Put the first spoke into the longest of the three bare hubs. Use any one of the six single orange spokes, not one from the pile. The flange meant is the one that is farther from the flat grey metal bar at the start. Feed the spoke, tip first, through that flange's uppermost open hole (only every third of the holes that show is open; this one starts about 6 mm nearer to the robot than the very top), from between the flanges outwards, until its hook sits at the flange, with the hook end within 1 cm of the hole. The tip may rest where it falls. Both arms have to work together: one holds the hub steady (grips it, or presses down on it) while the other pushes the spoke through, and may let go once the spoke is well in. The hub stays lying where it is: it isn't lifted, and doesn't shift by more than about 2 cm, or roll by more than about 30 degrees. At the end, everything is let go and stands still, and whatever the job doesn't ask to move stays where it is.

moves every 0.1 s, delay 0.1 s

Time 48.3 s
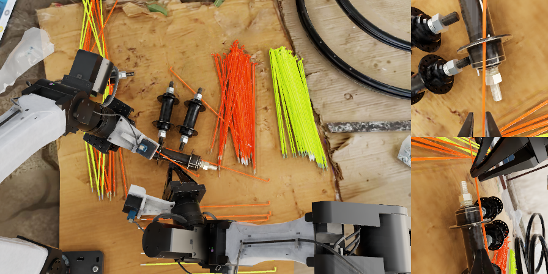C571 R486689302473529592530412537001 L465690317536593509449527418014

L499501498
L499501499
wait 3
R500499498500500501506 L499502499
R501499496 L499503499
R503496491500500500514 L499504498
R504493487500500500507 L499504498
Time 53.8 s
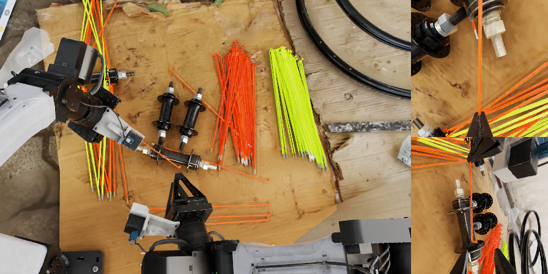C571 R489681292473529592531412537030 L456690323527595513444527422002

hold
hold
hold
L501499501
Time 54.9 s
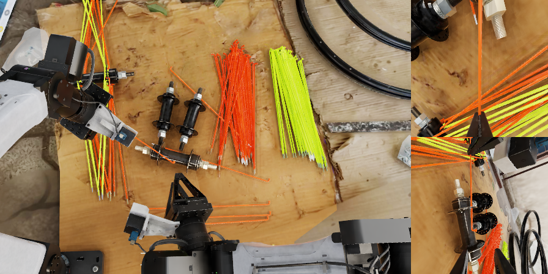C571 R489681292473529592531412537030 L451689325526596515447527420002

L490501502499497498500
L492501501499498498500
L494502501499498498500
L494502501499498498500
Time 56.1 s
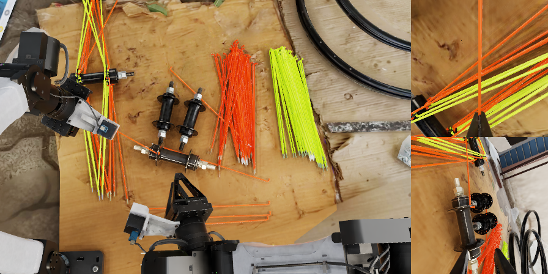C571 R489681292473529592531412537030 L442689326526595515453526416002

hold
hold
hold
L500501501500499499505
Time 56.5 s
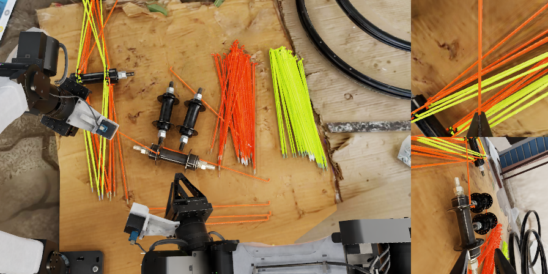C571 R489681292473529592531412537030 L442689326526595515452526416002

L500502501500499499505
L500502501500499499506
L500502501500500500506
L500500501500500500509
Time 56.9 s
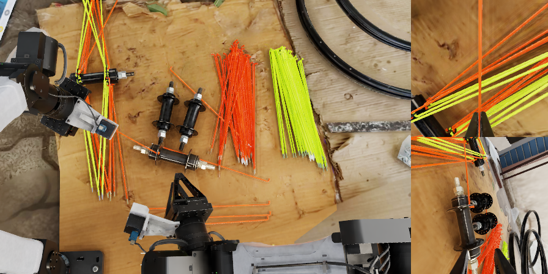C571 R489681292473529592531412537030 L442690326527595515453526416006

L500497500501500500507
L499492499501500500508
L498488497500500500505
L498483497500499500506
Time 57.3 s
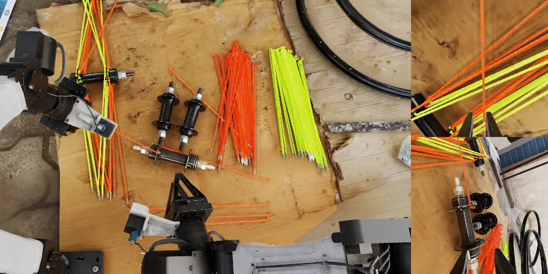C571 R489681292473529592531412537030 L441689327526595514453526416017

L499480497501498500500
L499473495501496500509
L498466494501494500507
L497456494500491500516
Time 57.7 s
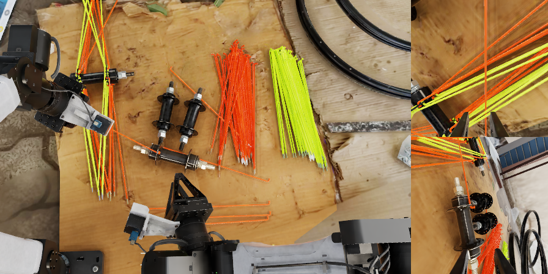C571 R489681292473529592531412537030 L441683327526595516454527415027

L496451493500488500513
L497465491498490500507
L497482489497492500500
L497497488496495501500
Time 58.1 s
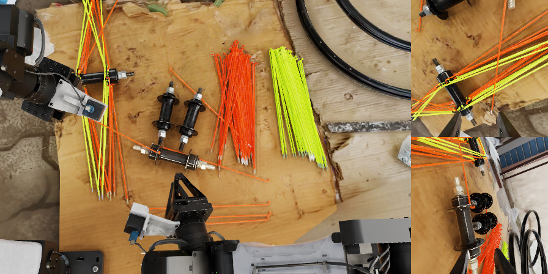C571 R489681292473529592530412537030 L440670328526594520461529413040

L498500491497496501500
L498499494499497501500
L498499495
L499499496
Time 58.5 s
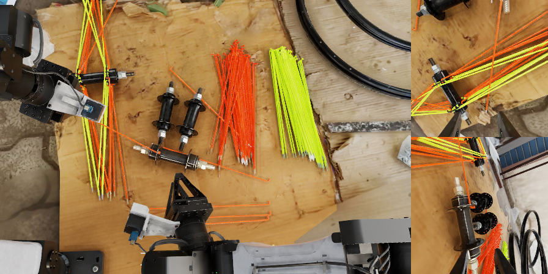C571 R489681292473529592530412537030 L440670326526595518463527411040

L499500496
L500502497
L500503498
hold
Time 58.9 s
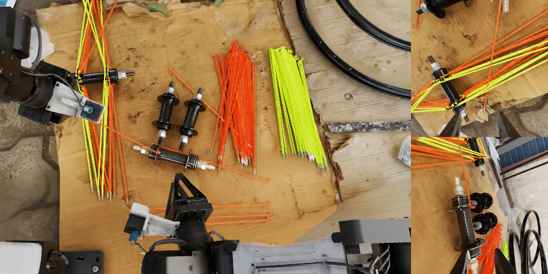C571 R489681292473529592530412537030 L439670325525595519464527411040

hold
hold
hold
hold
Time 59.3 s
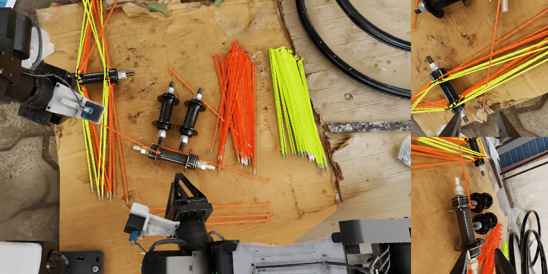C571 R489681292473529592530412537030 L439670325525595518464527411040

hold
hold
hold
hold
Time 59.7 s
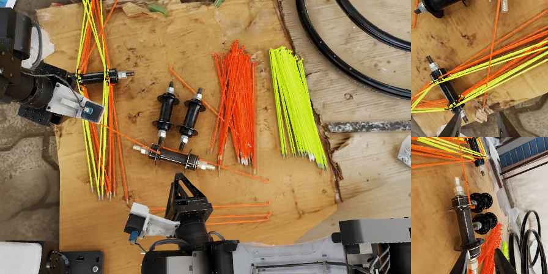C571 R489681292473529592530412537030 L439670325525595518464527411040

hold
hold
hold
hold
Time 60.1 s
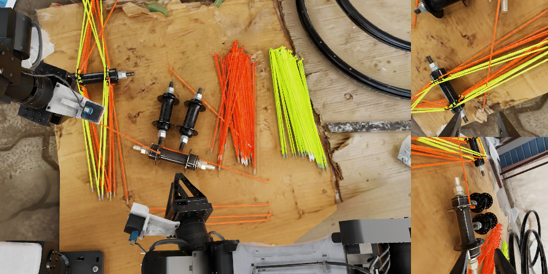C571 R489681292473529592530412537030 L439670325525595518464527411040

done
